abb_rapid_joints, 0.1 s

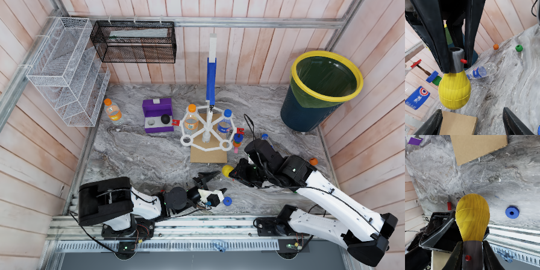R joints 48 57 58 -59 -12 69, 138 -99 202, 20 53 -82, -23 -79 -57, 20. L joints -75 89 16 70 -14 39, 134 -52 150, 48 -88 -5, -69 -35 -63, 66. Camera -130 20 947, 50 -1 -86, -1 -100 1
T_ROB_R: MoveAbsJ [48.3,56.9,58.1,-58.9,-11.7,68.7], vmax, fine, tool0;
T_ROB_R: g_MoveTo 19.8;
T_ROB_L: MoveAbsJ [-74.6,88.6,15.6,69.8,-13.6,38.6], vmax, fine, tool0;
T_ROB_L: g_MoveTo 65.6;

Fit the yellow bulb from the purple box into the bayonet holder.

T_ROB_R: MoveAbsJ [47.4,58.3,59.2,-63.0,-13.7,70.2], vmax, fine, tool0;
T_ROB_R: g_MoveTo 13.8;
T_ROB_L: MoveAbsJ [-74.8,89.8,16.3,72.6,-14.8,40.2], vmax, fine, tool0;
T_ROB_L: g_MoveTo 65.7;
